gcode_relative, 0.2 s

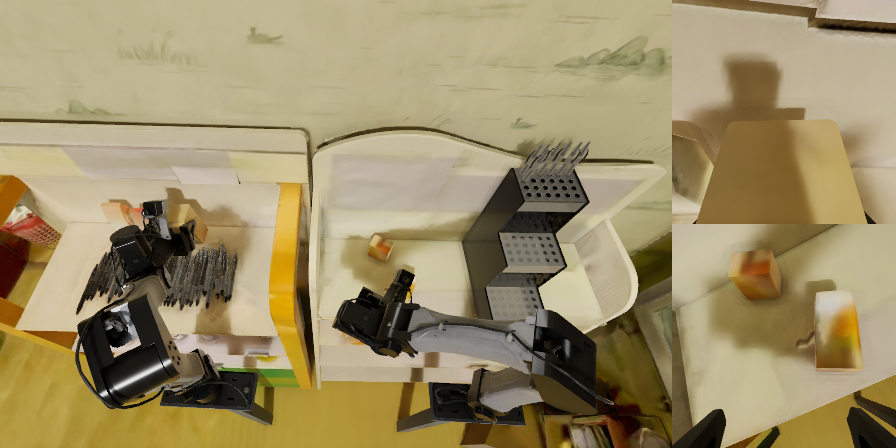R 198 -84 105, 68 -10 -72, -35 -91 -21, 85. L 362 436 144, 93 -3 -37, 1 -99 10, 60. Camera -106 34 910, 54 0 -84, 5 -100 2

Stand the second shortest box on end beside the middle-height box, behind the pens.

T1 G91 G1 X4.9 Y-5.4 Z-14.4 A-1.9 B0.7 C-0.3 S84.2
T2 G91 G1 X8.7 Y9.2 Z-17.3 A-1.2 B1.8 C0.2 S20.5
